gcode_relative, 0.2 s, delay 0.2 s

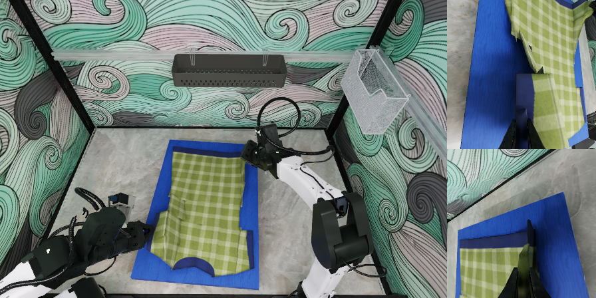R 454 -142 177, 64 32 -70, -17 -83 -54, 11. L 168 149 191, 56 -45 -70, -3 -85 53, 11. Camera -117 -55 885, 64 0 -77, 0 -100 1

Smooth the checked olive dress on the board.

T1 G91 G1 X0.2 Y-0.1 Z-1.2 A-0.2 B0.4 C-0.3 S0.0
T2 G91 G1 X0.4 Y0.7 Z-1.6 A0.2 B0.2 C0.1 S0.0
